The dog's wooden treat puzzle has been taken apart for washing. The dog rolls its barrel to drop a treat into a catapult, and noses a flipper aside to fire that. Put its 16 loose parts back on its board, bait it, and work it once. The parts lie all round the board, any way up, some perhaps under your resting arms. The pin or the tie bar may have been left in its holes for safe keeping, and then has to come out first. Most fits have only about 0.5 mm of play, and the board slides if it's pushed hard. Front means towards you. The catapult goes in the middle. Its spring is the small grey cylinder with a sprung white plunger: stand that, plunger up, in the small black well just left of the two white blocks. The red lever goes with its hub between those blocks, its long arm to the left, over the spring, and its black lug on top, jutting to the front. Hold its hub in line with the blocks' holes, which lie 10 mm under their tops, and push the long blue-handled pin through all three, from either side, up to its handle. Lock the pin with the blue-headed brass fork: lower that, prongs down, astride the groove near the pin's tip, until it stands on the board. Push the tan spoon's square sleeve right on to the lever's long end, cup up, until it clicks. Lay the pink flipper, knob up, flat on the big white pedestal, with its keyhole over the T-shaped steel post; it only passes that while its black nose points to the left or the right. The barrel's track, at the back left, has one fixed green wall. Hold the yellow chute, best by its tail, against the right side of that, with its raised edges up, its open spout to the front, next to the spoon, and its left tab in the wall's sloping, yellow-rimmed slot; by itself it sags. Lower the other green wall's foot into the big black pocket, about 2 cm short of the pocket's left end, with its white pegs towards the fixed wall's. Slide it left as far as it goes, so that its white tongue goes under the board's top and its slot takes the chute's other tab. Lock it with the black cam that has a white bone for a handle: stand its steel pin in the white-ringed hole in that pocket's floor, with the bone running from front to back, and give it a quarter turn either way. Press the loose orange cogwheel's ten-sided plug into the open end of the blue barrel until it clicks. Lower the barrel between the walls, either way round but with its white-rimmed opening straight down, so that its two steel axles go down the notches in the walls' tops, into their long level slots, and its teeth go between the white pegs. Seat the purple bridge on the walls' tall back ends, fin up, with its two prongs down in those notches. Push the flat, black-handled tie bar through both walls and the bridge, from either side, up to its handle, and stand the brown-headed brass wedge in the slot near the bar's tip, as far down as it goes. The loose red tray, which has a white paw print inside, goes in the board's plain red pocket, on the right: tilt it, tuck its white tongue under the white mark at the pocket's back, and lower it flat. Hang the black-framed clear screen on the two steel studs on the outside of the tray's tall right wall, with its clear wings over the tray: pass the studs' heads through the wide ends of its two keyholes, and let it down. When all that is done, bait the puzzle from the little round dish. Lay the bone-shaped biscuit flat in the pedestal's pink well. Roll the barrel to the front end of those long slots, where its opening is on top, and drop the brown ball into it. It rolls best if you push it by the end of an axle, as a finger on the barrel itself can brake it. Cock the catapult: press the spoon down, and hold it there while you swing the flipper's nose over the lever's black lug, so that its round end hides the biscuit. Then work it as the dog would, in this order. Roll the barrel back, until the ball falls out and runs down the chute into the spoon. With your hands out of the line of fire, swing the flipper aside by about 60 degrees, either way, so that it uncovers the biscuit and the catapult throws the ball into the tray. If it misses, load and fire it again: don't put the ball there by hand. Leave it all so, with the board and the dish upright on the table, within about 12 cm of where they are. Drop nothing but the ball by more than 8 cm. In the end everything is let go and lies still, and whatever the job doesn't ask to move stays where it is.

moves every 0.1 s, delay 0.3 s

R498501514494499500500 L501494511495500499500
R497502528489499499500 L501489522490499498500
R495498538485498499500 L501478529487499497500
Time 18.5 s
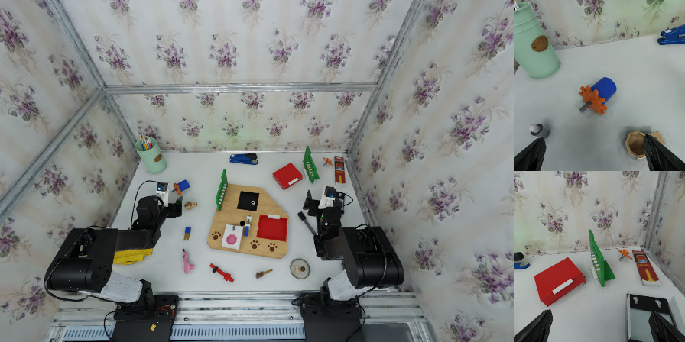C550 R561687376511514598599506488088 L406699380501541591599512493089

R494498538482497499500 L501475527485498497500
R493503528478497499500 L502480513481498496500
R493505522476496499500 L502484504478498496500
R492502514475496499500 L502481495477497496500
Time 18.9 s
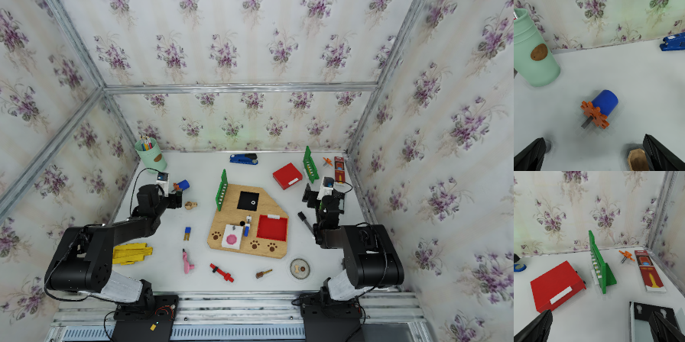C550 R561684387510522597599505488088 L407691390501546589599510493089

R492498509475495499500 L502476490477497496500
R492493502475495499500 L502472481477497497500
R492489496476495499500 L503470474477497497500
R492486488476495499500 L503469465476497497500
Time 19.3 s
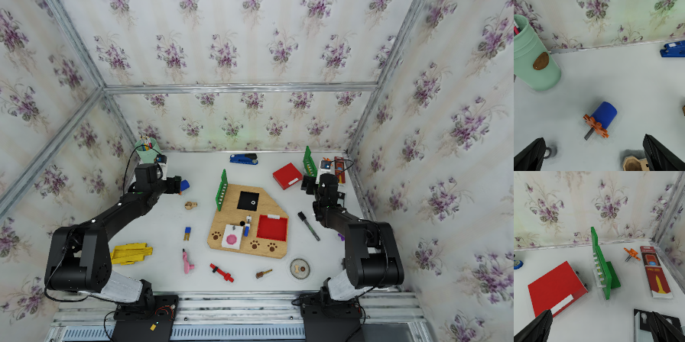C550 R560681395509540591599503489088 L407681394501560580600506494089

R492483482476495499500 L503467458476497497500
R492479474476495499500 L502465450477497498500
R492476468476495500500 L501465443476497498500
R493478463478495500500 L501471441478497498500
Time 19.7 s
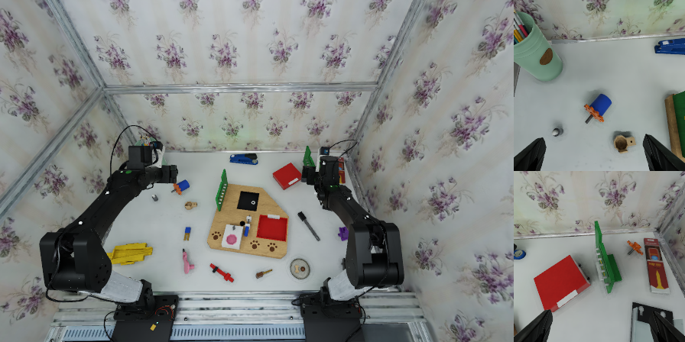C550 R559675396506557582600501492088 L407667389501573569600502496089

R493480461480496500500 L501474442480497499500
R493482460481496500500 L501479443481497499500
R494487468486496500500 L501486455485498499500
R494483465486496500500 L500492469490498500500
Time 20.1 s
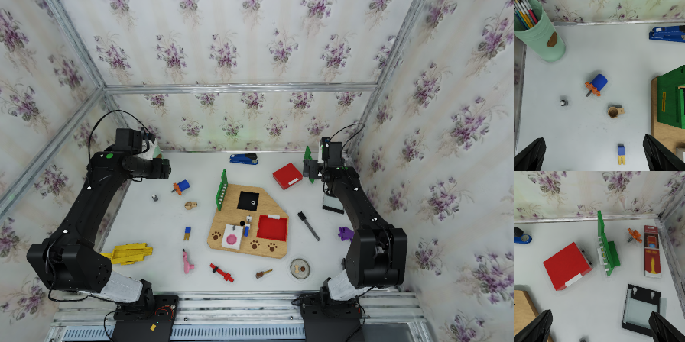C550 R558666390504571570600500494088 L407654377501583556600500498089

R494480461486496501500 L500500480493499500500
R494474461487496501500 L500499487496499500500
R495476462488496501500 L500497492
R495482464489496501500 L500495494
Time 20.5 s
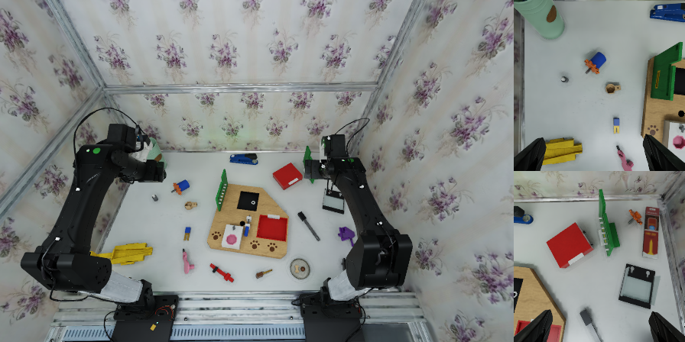C550 R557662382503580559600500495088 L407651368501589546600500499089

R495487466490497500500 L500495495
R496488471492497500500 L500495496
R496487475494497500500 L500495496
R496486479496497501500 L500494496
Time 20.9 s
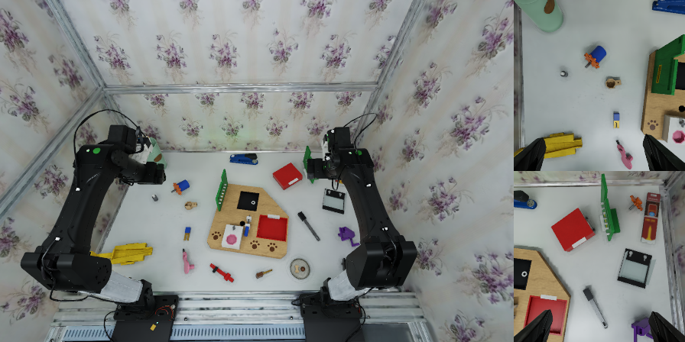C550 R557656375502586551600500496088 L407652367501590545600500499089

R496487482497497501500 L501495496
R496487483498497501500 L501494496
R496487484498497501500 L500495496
R496486484 L500494496
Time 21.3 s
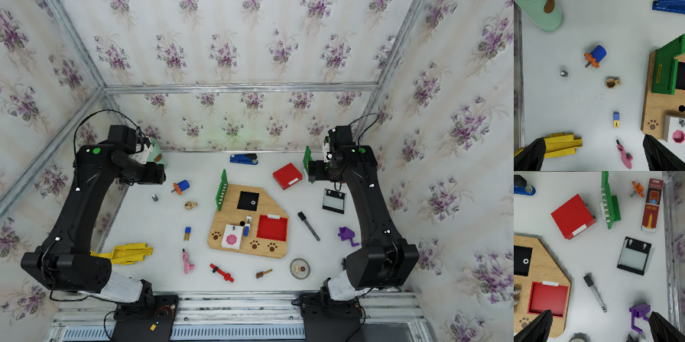C550 R556654370501589546600500497088 L407652367501590544600500499089

R497487487 L500494496
R497490489 L500494496
R497491492 L500494496
R497491493 L500494496
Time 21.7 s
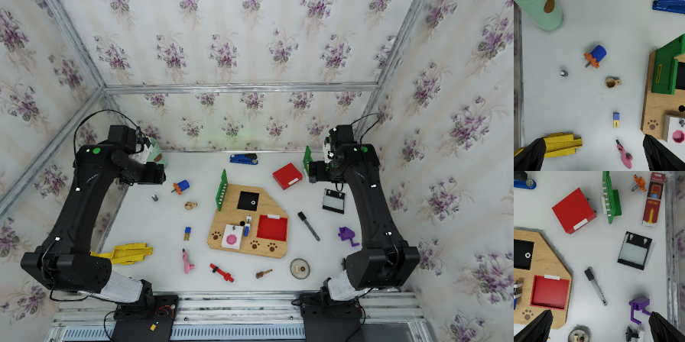C550 R556653368501590544600500497088 L407652367501590544600500499089

R497491494 L500494497
R497491494 L500495498
R497491494 L500496498
R497491494 L500498499
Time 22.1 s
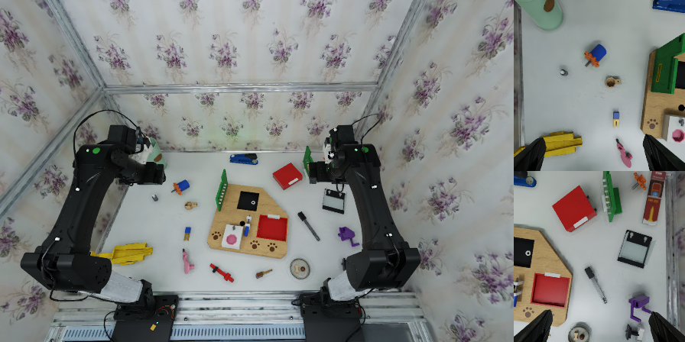C550 R556653367501590544600500498088 L407651366501590544600499500089

R497491494 L500498499
R497491495 L500498499
R498494497 L501498499
R498498499 L500498499
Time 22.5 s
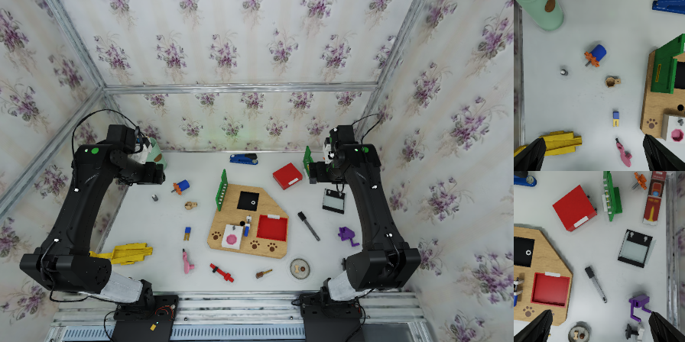C550 R556652366500590544600501498088 L407651366501590544600499500089

R499501499 L500498500
hold
hold
hold
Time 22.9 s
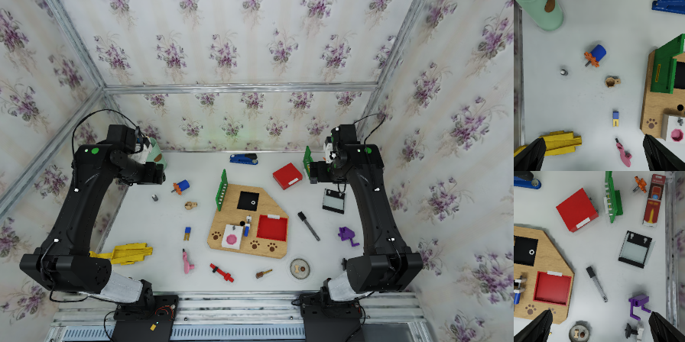C550 R556650366499589545600501499088 L407650366500589545600500500089

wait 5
R487508505500501505460
R475517510502501511460
R471520512502502513460
R468522513503503517473
R465519515506504519483
R468517513506504518500
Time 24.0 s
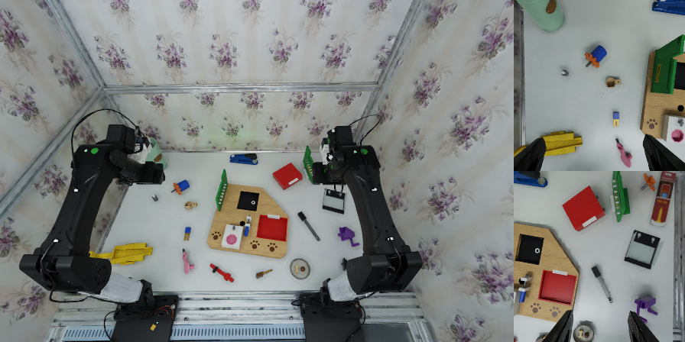C550 R550655366494590543600507501040 L407650366500589545600500500089

R466517511505503519500
R464516512505503521500
R467515510505503519500
R465517507504502520500
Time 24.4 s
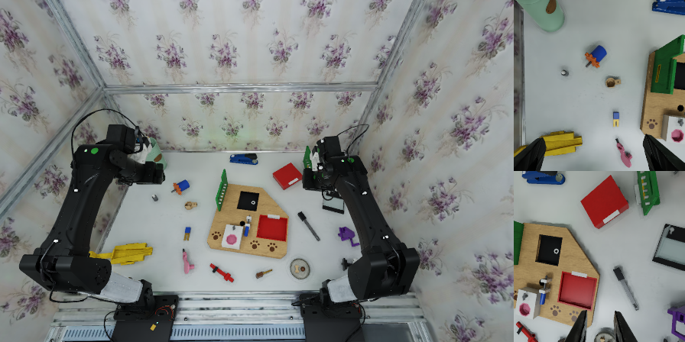C550 R541662367481587545598522499023 L407650366500589545600500500089

R465517505503502520500
R468515504503502519500
R467517501502502519500
R467518499502501520500
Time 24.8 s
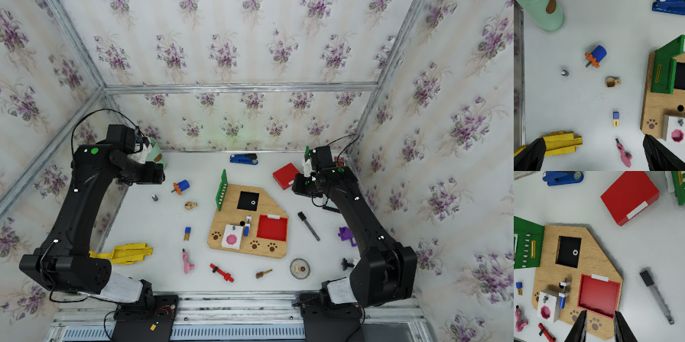C550 R531671366466583545592538499023 L407650366500589545600500500089

R470515499501501518500
R470515497501501518500
R469516495501500519500
R472516493500500517500
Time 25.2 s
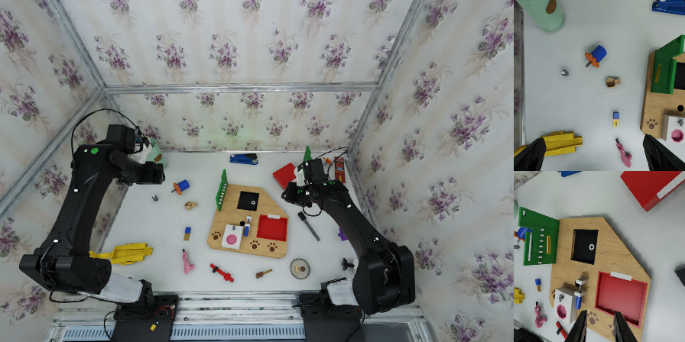C550 R522679363454578542585552497023 L407650366500589545600500500089

R473516490499499517500
R472514489499499518500
R476514489499499516500
R476515485498499516500
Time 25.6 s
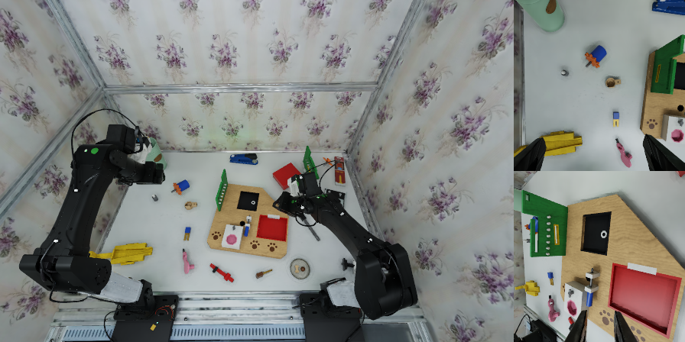C550 R514687359443572539577563496023 L407650366500589545600500500089

R476514484499498516500
R478513484499498515500
R479513482498498515500
R479513482498498515500
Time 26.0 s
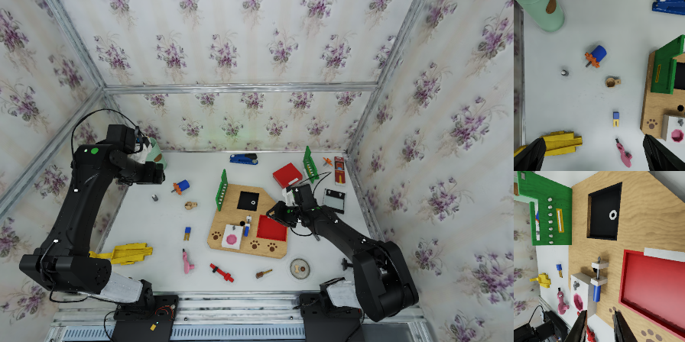C550 R507695352433566534569573493023 L407650366500589545600500500089

R483510487499499512500
R483511488498499510500
R484511492499499509500
R487511492498499507500
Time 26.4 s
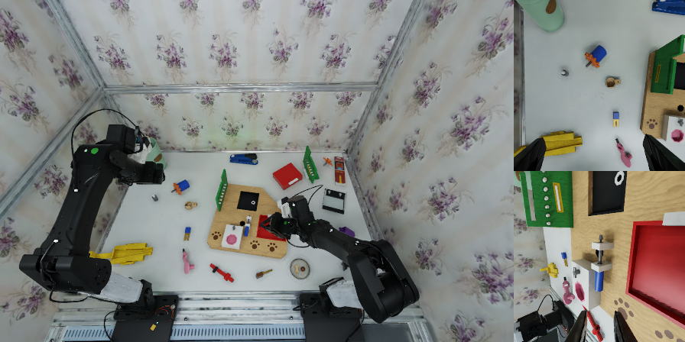C550 R502701343425560528560579492023 L407650366500589545600500500089

R487511497499500506500
R486508502500501505500
R486508503501501504500
R492507504
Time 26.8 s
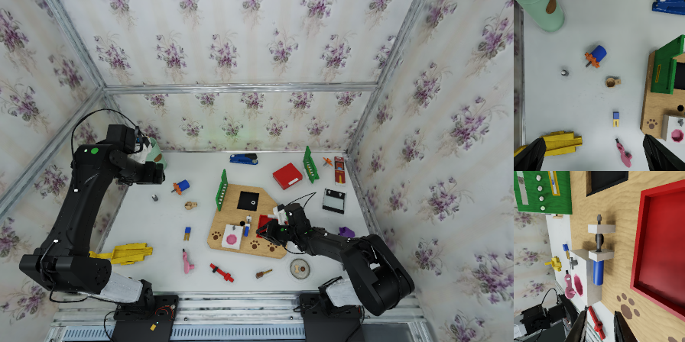C550 R498705340421556526556582491023 L407650366500589545600500500089

R494506505
R495507506
R494509505
R494509506
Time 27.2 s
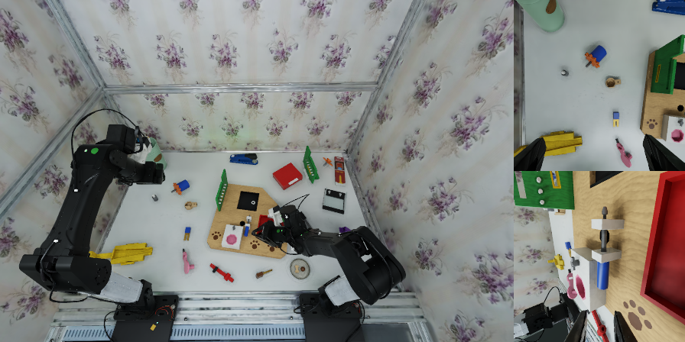C550 R494706341419554525553584492023 L407650366500589545600500500089

R494508507
R496506508
R497503508
R499501508502503501500
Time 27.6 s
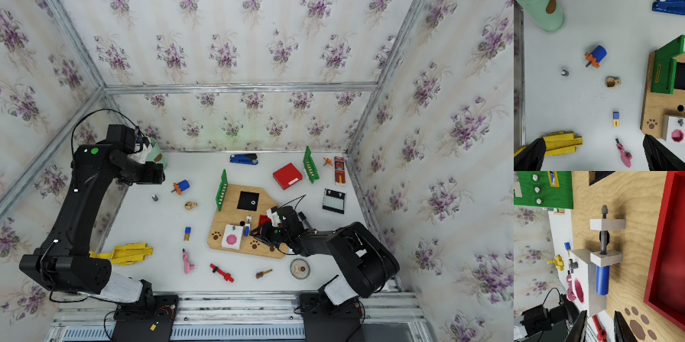C550 R492708340419554524554584491023 L407650366500589545600500500089

R499500507
R499501507
R499502506
R500502506
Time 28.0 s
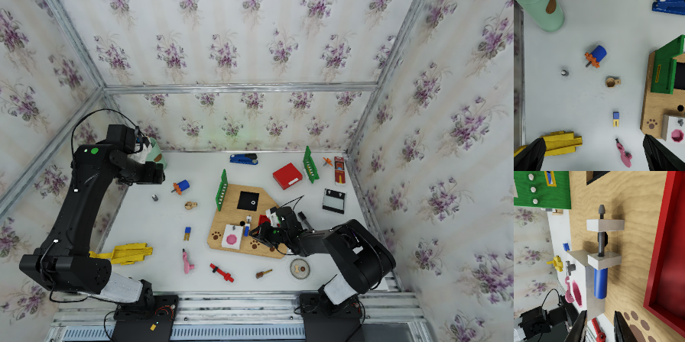C550 R492709341419554525553584491023 L407650366500589545600500500089

R500502506
R500503506
R500503506
R500502506
R500502505
R500502506
R500502506
R500502506
R500502506
R500502506
R500501505
R500500504
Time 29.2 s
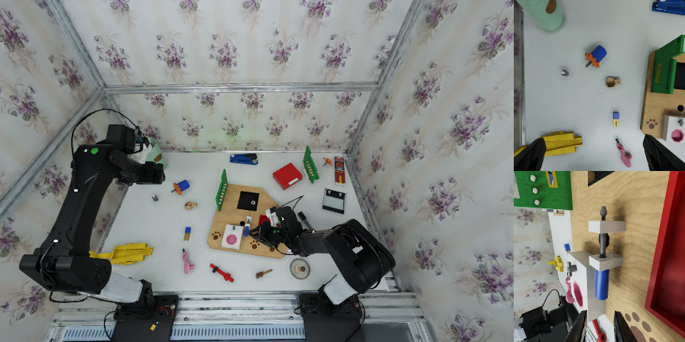C550 R491709341419553525553584491023 L407650366500589545600500500089

R500499502
hold
hold
hold
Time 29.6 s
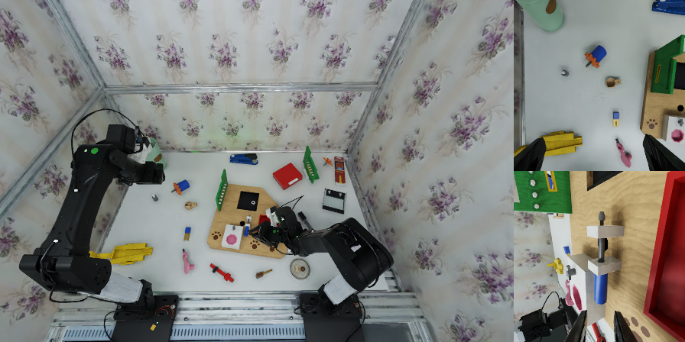C550 R491709342420553526553584491023 L407650366500589545600500500089

R496504503
R492507505
R491507505
R491503506
R491500506
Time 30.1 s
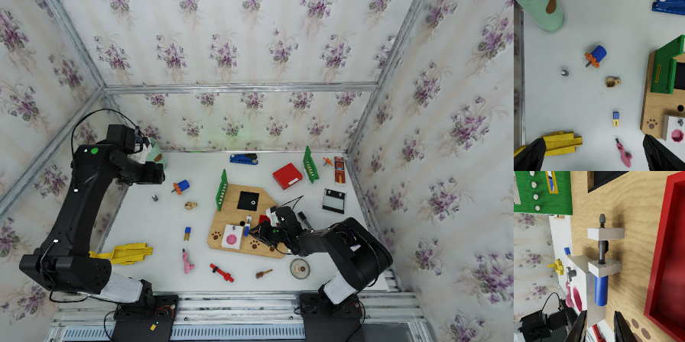C550 R491711343420554526553584491023 L407650366500589545600500500089

R491501506
R491503504
R492503504
R493501503
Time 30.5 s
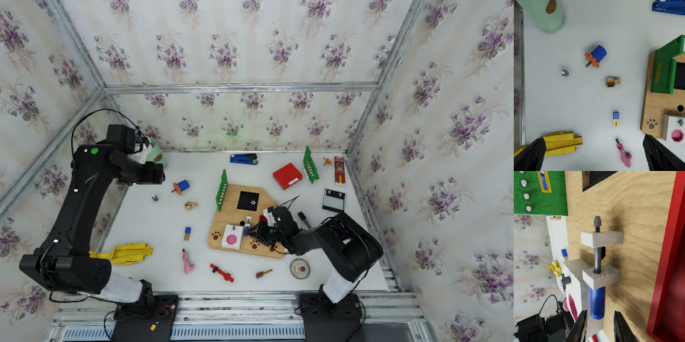C550 R488712344420554526553584491023 L407650366500589545600500500089

R495500504
R496500503
R497500502
R498501501
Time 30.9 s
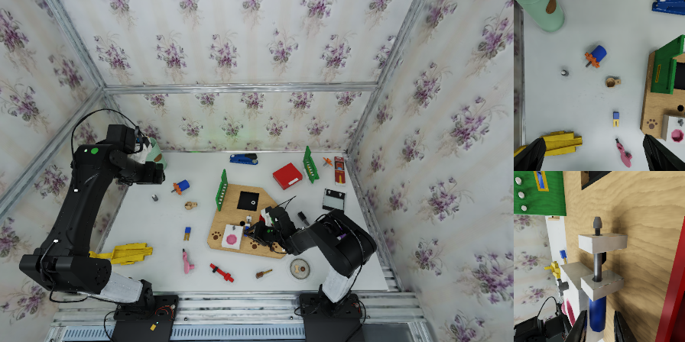C550 R486713344420554527553584491023 L407650366500589545600500500089

hold
hold
hold
R499500501500499500477
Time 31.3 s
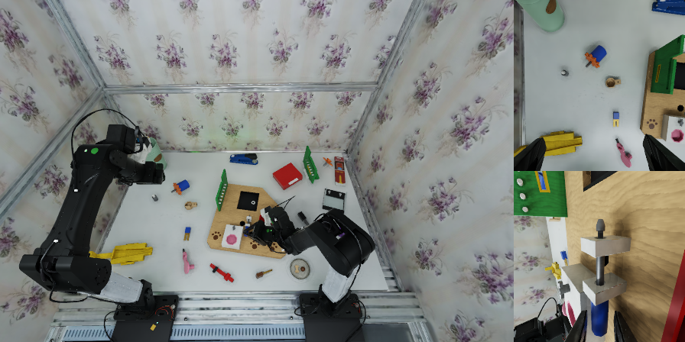C550 R486713345420553527553584491023 L407650366500589545600500500089

R499500501500499500477
R499500500500499500487
R500500500500500500487
R500500500500500500487
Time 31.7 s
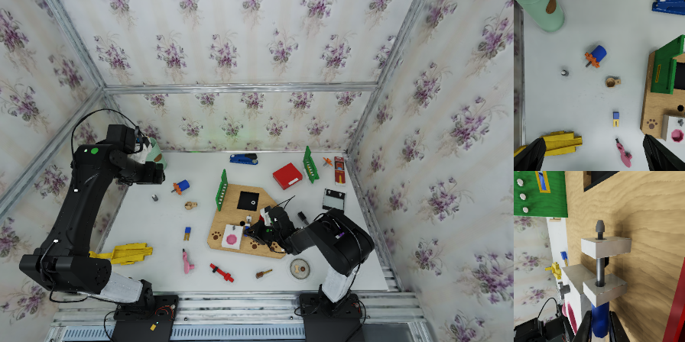C550 R486713345420553527553584491013 L407650366500589545600500500089

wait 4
R499501495499499500508
R499502490498498500500
R498502486
R498503481
R497503476498498500500
R497503471497497500500
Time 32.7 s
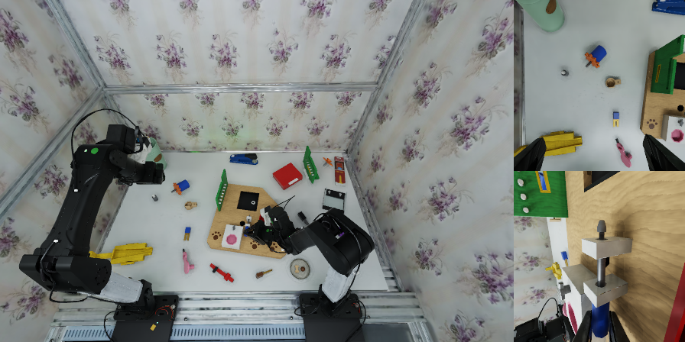C550 R486713345420553527553585491014 L407650366500589545600500500089

R497503467496495500500
R496503465496495500500
R497503467496495500500
R498502468496496500500
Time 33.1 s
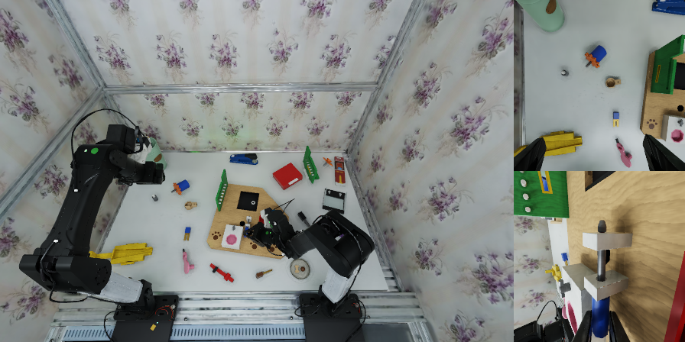C550 R485713342420553530553585491014 L407650366500589545600500500089

R499501473496497500500
R500501478497498500500
R501501483
R502500485
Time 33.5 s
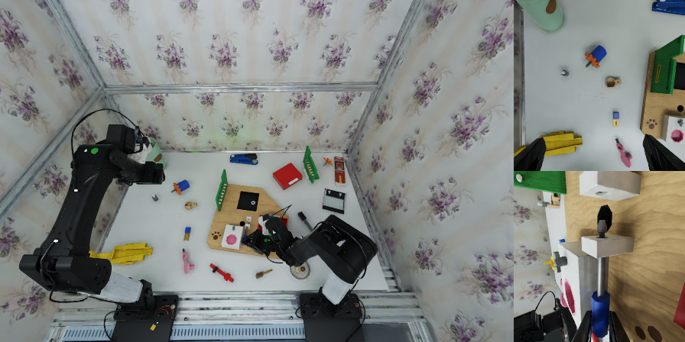C550 R483714334419553526553584492014 L407650366500589545600500500089

R502500485
R502498488
R502497491
R502496496502502501500
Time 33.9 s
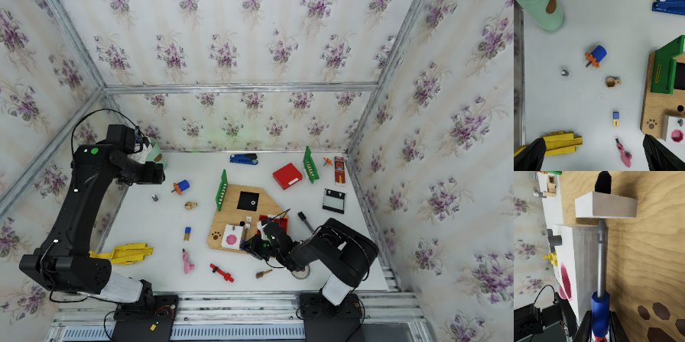C550 R483714329419554523553584491014 L407650366500589545600500500089

R503495500503503501500
R503494501503503501500
R503494501502502501500
R502495500
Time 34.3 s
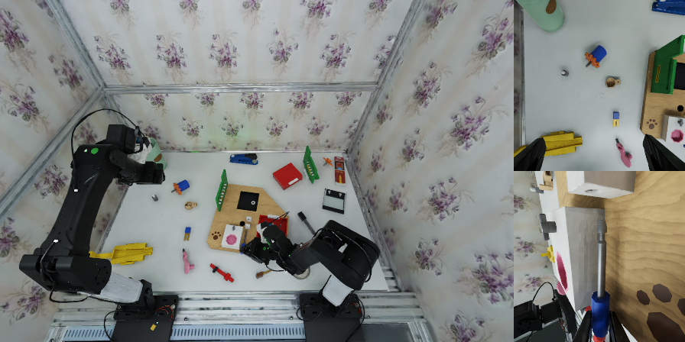C550 R482715328420554524554584490014 L407650366500589545600500500089

R502496499
R502496498
R502496498
R502497498
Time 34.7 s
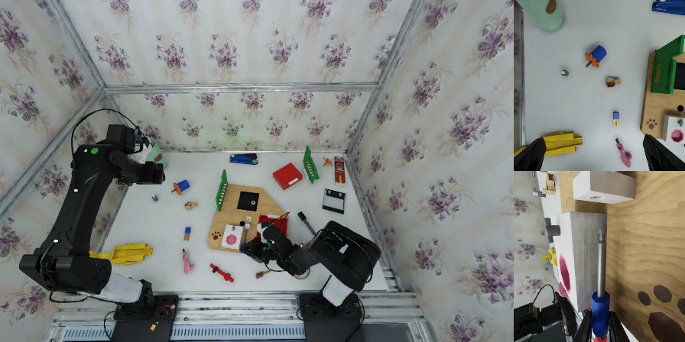C550 R482714328420554526553584490014 L407650366500589545600500500089

R502496498
R503496498
R503496498
R503497498
R503497498
R503497498
R503497498
R503497498
R503497498
R503497498
R502498498
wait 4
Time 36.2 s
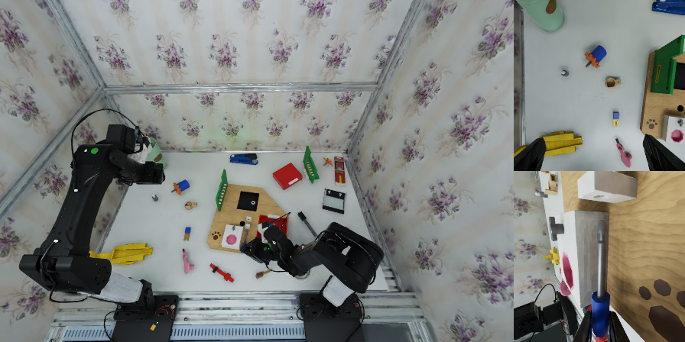C550 R483713328420553526553584491014 L407650366500589545600500500089

R500499500500500500490 L491517512499504500460
L482533525498509500460
L470554535498514500468
L462568542498517500488
L459573540501521499494
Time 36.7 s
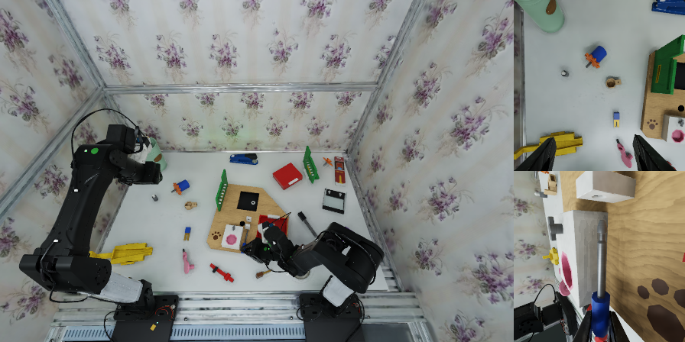C550 R483713328420553526553584491013 L406652367501589545600500498050

L459569537505523499500
L459568531509523499500
L460569527511523499500
L466568523511522500500
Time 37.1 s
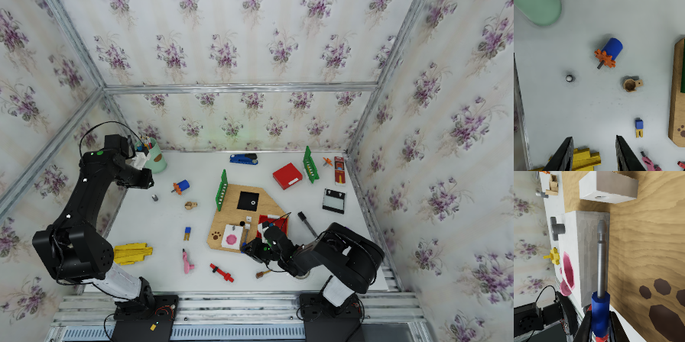C550 R483713328419553526553584491013 L391675376507592538599498486039

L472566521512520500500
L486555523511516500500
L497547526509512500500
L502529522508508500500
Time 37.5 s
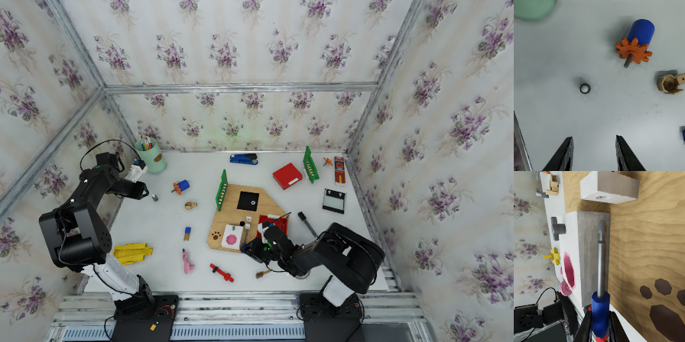C550 R483713328419553526553584491013 L378697381515590540596498470039

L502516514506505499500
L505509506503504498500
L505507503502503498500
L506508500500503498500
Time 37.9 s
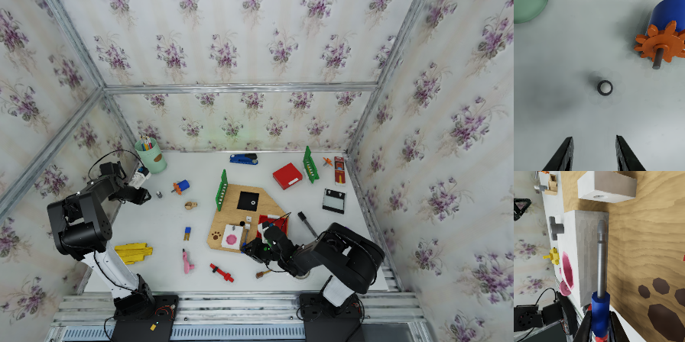C550 R483713328420554526553584491013 L376707386516588545593501464039

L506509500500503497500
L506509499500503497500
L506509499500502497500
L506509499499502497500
